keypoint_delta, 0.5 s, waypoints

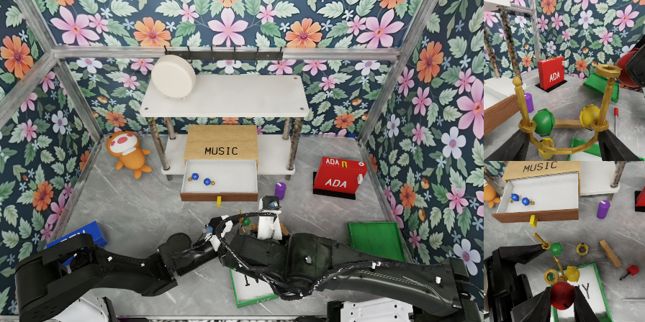R 44 628 298, -17 66 73, 98 18 7, 23. L 9 696 340, 87 1 49, 49 0 -87, 68. Camera 883, 1 76 65, 100 -1 0

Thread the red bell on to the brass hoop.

R501497501512506498491505493 L500500500495500510505500490
